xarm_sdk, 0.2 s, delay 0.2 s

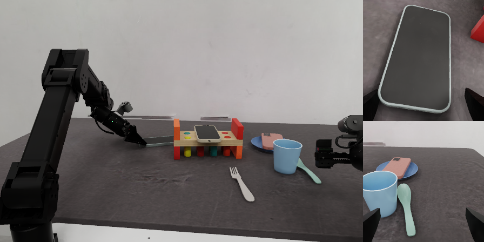R 235 -309 119, 97 -4 -22, -4 -100 3, 88. L 520 247 19, 24 -73 -64, -88 -45 18, 88. Camera -355 3 346, 96 10 -27, 10 -99 0
right.set_servo_cartesian([234.9, -308.8, 118.6, 172.7, -77.0, 5.0])
right.set_gripper_position(850)
left.set_servo_cartesian([519.5, 247.4, 18.7, 164.5, -48.1, -51.2])
left.set_gripper_position(850)

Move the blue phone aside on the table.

left.set_servo_cartesian([527.8, 242.3, 16.0, 172.7, -50.8, -61.0])
